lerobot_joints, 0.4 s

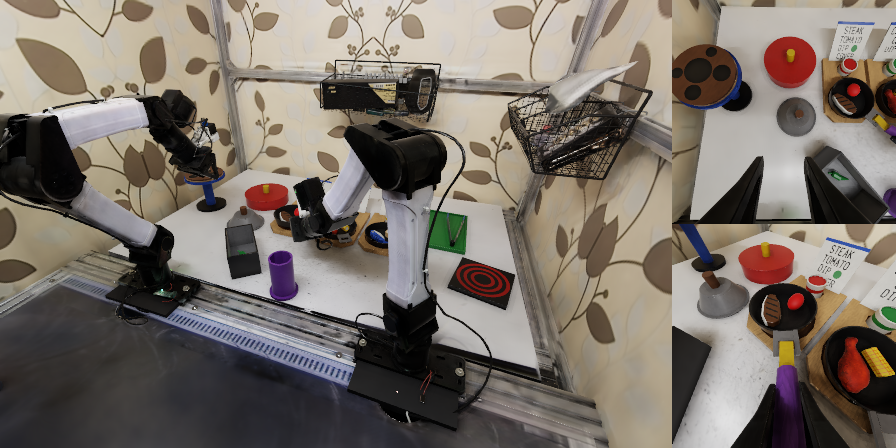R joints 56 100 42 20 12 9, 276 37 64, 61 53 -59, 65 -76 0, 22. L joints 6 56 55 -55 4 6, 257 322 199, 57 -1 -82, -1 -100 0, 44. Camera -390 -300 533, 80 29 -52, 34 -94 0
{"right_j1.pos": 56.1, "right_j2.pos": 100.5, "right_j3.pos": 42.4, "right_j4.pos": 20.5, "right_j5.pos": 12.1, "right_j6.pos": 9.0, "right_grip.pos": 24, "left_j1.pos": 5.7, "left_j2.pos": 55.6, "left_j3.pos": 55.1, "left_j4.pos": -54.6, "left_j5.pos": 3.8, "left_j6.pos": 5.7, "left_grip.pos": 47}

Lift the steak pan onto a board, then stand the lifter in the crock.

{"right_j1.pos": 55.5, "right_j2.pos": 103.0, "right_j3.pos": 41.8, "right_j4.pos": 23.5, "right_j5.pos": 12.1, "right_j6.pos": 8.6, "right_grip.pos": 0, "left_j1.pos": 5.7, "left_j2.pos": 55.6, "left_j3.pos": 55.1, "left_j4.pos": -54.6, "left_j5.pos": 3.8, "left_j6.pos": 5.7, "left_grip.pos": 48}
